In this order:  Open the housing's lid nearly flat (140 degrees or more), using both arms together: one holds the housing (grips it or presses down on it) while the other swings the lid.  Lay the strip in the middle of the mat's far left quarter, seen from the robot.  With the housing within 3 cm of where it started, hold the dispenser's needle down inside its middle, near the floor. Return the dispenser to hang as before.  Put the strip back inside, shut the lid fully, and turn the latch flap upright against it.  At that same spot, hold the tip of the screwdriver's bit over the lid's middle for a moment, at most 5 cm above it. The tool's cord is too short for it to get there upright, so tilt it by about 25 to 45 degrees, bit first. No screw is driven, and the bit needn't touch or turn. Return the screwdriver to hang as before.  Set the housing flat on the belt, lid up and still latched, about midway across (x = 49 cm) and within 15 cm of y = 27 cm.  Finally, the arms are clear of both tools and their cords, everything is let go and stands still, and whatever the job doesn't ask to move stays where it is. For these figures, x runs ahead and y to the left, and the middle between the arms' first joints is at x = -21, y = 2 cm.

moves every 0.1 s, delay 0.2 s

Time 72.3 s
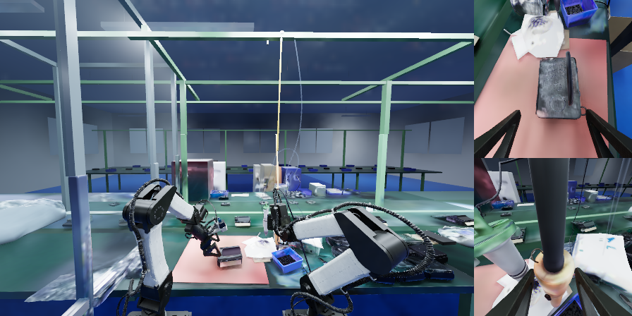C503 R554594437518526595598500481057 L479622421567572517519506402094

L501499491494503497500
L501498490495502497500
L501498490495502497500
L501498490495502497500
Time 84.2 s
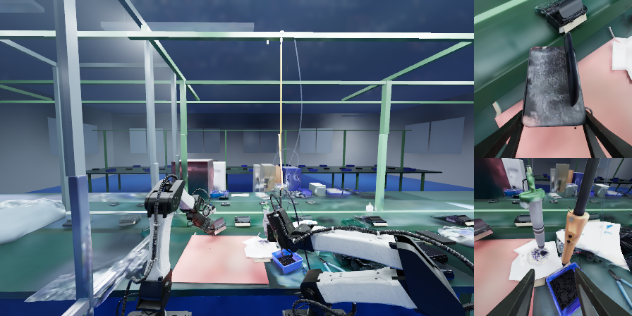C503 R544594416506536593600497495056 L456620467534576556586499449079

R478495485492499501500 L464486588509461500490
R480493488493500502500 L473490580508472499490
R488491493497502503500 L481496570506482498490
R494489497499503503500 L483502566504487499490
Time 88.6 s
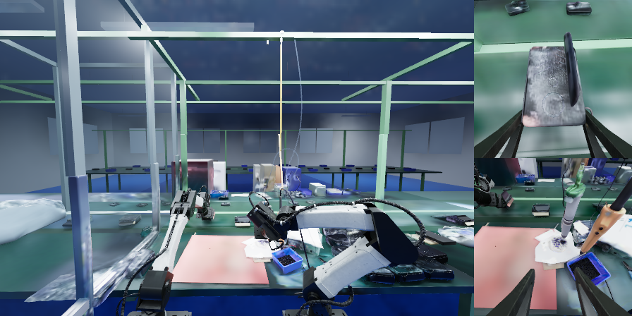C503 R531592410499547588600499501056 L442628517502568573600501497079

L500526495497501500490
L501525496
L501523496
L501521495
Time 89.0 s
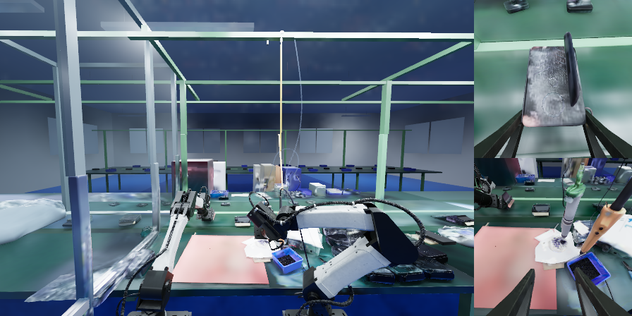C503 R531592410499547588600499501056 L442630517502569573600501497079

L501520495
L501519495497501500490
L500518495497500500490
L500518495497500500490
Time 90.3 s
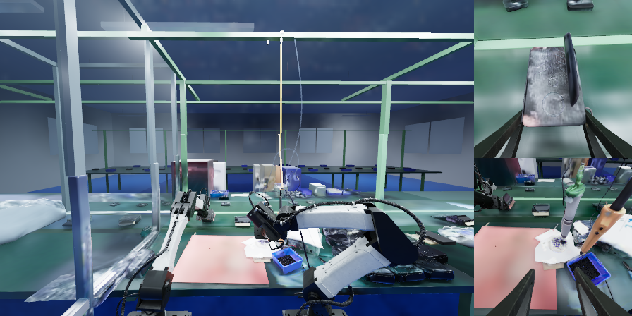C503 R531592410499547588600499501056 L442632517502568573600501497081

L500501499
L500502498
L500502498
L500496496
L500488495498500500500
L500479491
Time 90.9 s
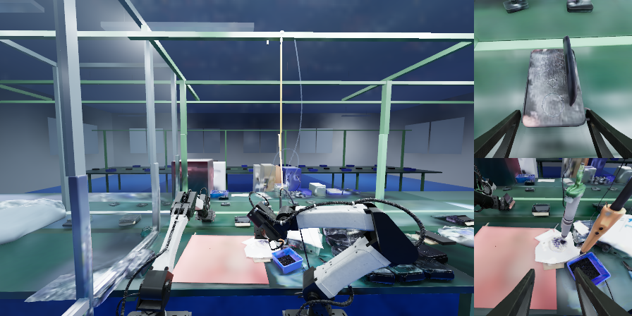C503 R531592410499547588600499501056 L442632517502568574600501497093

L501469487497500500500
L501453474499500500500
L501436463502500500500
L501426455504500500500
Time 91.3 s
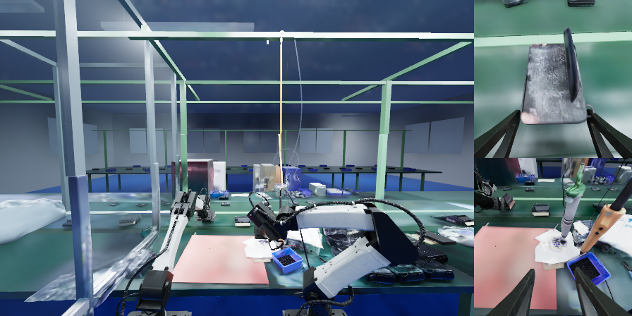C503 R531592410499547588600499501056 L442633514502571571600501497093

L501422456506500499500
L502438466506500499500
L502457474503500500500
L503473485
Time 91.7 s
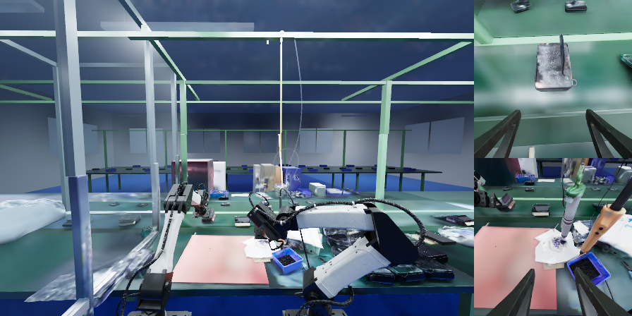C503 R531592410499547588600499501056 L442617501502569572600501497093

L503481490
L503480492
L503479492
L503479493
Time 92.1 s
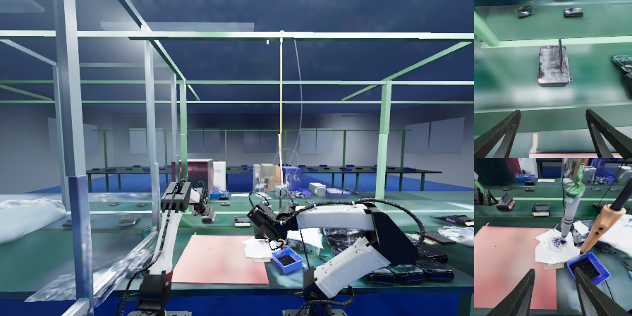C503 R531592410499547588600499501056 L442616499502569572600501497093

L503479493
L502479494
L501483496
L499491497
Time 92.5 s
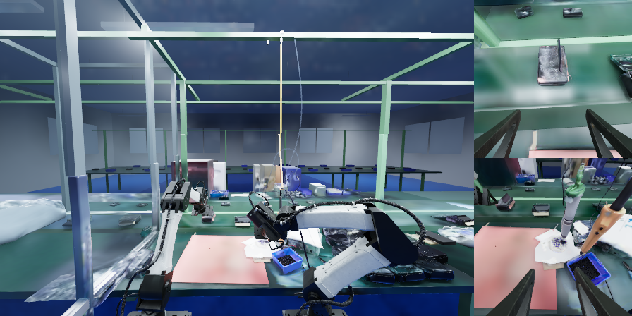C503 R531592410499547588600499501056 L442613498502569573600501496093

L499501498
L499506499
L499505500
L500504500
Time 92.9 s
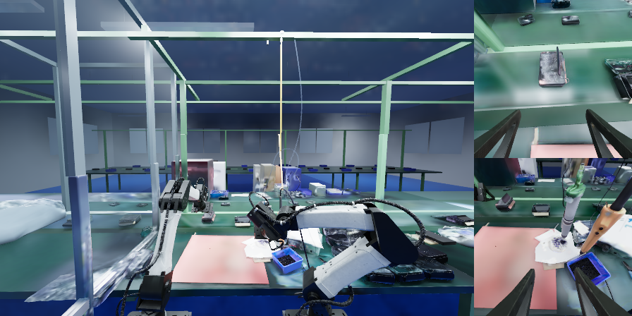C503 R531592410499547588600499501056 L442609497502568573600501496093

L500504501
L500504501
L500503501
L500503501
L500503501
L500503501
L500503501
L500503501
L500503501
L500503501
L500503501
L500503501
L500503501
L500503501
L500502501
L500502501
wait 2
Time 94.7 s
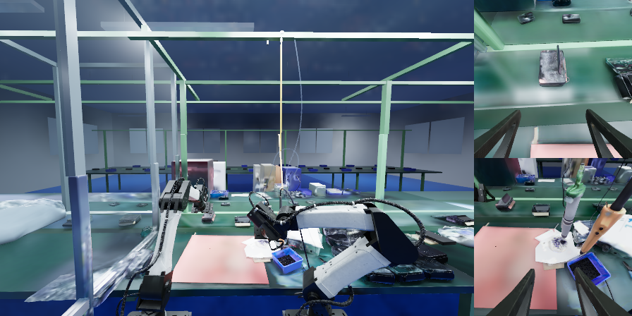C503 R531592410499547588600500501056 L442610497502568573600501497093

hold
hold
hold
hold
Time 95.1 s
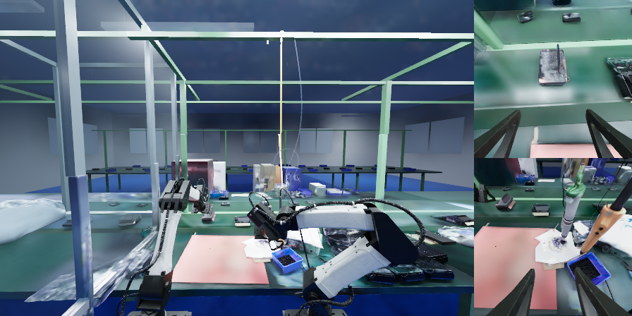C503 R531592410499547588600500501056 L442610497502569573600501497093

done
